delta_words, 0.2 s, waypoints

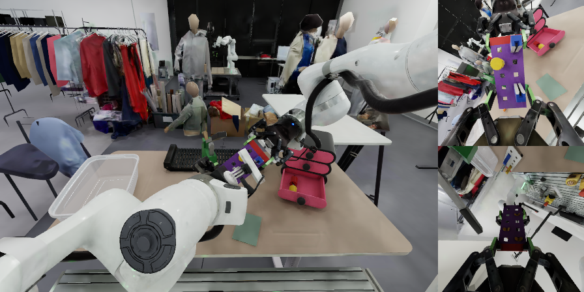R 109 294 466, -73 21 -65, 63 58 -52, 70. L 25 351 429, 29 43 85, 63 58 -51, 84. Camera 589, 1 50 86, 100 -2 0

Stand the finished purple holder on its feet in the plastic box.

R right 0 close 40 L right 3 down 3 away 2 tipaway 0 open 1
